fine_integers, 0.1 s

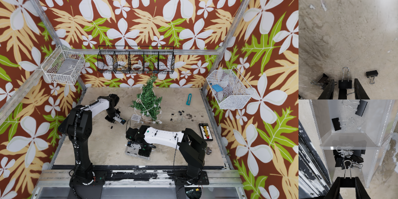R 137 -40 67, -2 -8 -100, 98 -21 0, 24. L 377 210 28, 0 0 -100, -84 54 0, 28. Camera -116 -51 891, 64 0 -77, 0 -100 0
13727,-4045,6665,24089,19370,-1039,2355,37726,20982,2819,15084,-27555,76,2787

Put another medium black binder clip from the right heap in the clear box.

13759,-4405,4961,23764,19639,-1119,1276,37485,20876,1327,15092,-27487,-65,2759
